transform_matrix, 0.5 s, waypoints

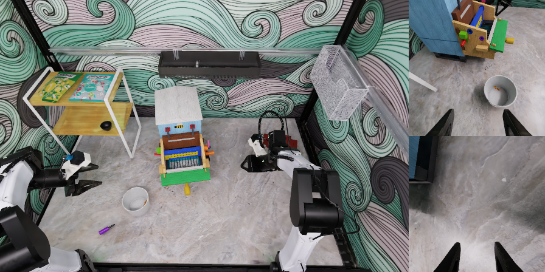R 403 -234 78, 37 48 -79, 28 -87 -39, 40. L 268 294 219, 40 -75 -53, -91 -41 -10, 58. Camera -124 -68 885, 65 1 -76, 1 -100 0
right matrix: 0.883 0.283 0.375 0.403 0.077 -0.874 0.479 -0.234 0.463 -0.394 -0.794 0.078; gripper: 0.040
left matrix: 0.138 -0.906 0.400 0.268 -0.517 -0.410 -0.751 0.294 0.845 -0.103 -0.525 0.219; gripper: 0.058

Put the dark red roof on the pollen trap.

right matrix: 0.671 0.451 0.589 0.469 0.078 -0.832 0.549 -0.280 0.738 -0.322 -0.593 0.088; gripper: 0.041
left matrix: 0.140 -0.906 0.401 0.268 -0.514 -0.412 -0.752 0.294 0.846 -0.101 -0.523 0.219
